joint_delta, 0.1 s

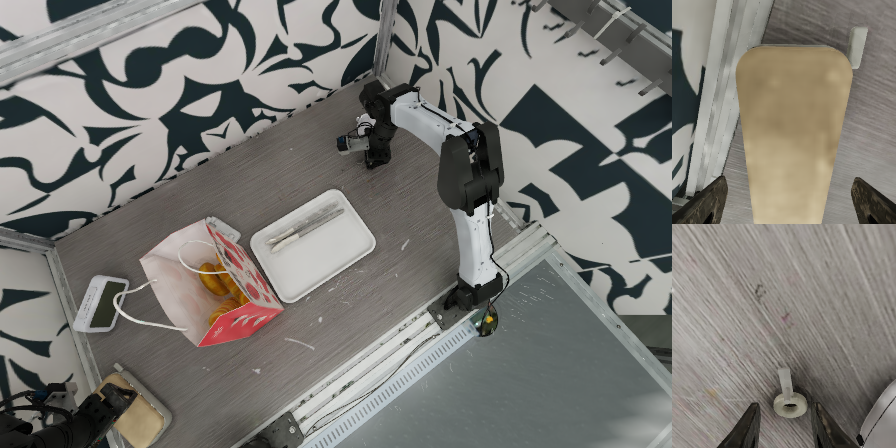R joints -6 134 110 -64 -9 -66, 463 -334 19, 6 14 -99, 86 -51 -2, 39. L joints 39 99 71 -61 1 18, 244 500 67, 2 0 -100, 36 -93 1, 88. Camera 149 -1 750, 26 -18 -95, -56 -83 0

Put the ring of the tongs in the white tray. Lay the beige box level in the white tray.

R500500480524494499495 L502521447562497508499
